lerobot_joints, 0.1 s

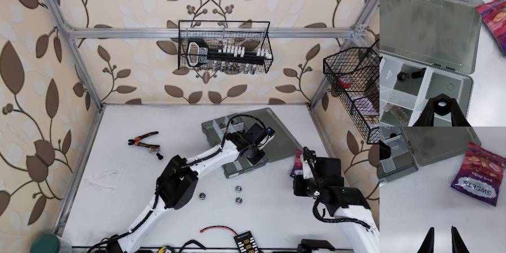R joints -2 49 38 -44 1 0, 236 -316 126, 57 -3 -82, -5 -100 0, 20. L joints -53 144 131 -40 0 1, 388 -198 79, 37 -48 -80, -81 -59 -2, 20. Camera -121 64 881, 63 2 -78, 1 -100 -1
{"right_j1.pos": -2.5, "right_j2.pos": 49.1, "right_j3.pos": 37.9, "right_j4.pos": -44.0, "right_j5.pos": 1.0, "right_j6.pos": 0.3, "right_grip.pos": 22, "left_j1.pos": -53.3, "left_j2.pos": 144.4, "left_j3.pos": 131.0, "left_j4.pos": -39.9, "left_j5.pos": -0.4, "left_j6.pos": 1.3, "left_grip.pos": 21}

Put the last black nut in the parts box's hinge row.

{"right_j1.pos": -2.5, "right_j2.pos": 49.1, "right_j3.pos": 37.9, "right_j4.pos": -44.0, "right_j5.pos": 1.0, "right_j6.pos": 0.3, "right_grip.pos": 21, "left_j1.pos": -53.3, "left_j2.pos": 144.0, "left_j3.pos": 131.3, "left_j4.pos": -39.4, "left_j5.pos": 0.0, "left_j6.pos": 1.6, "left_grip.pos": 0}
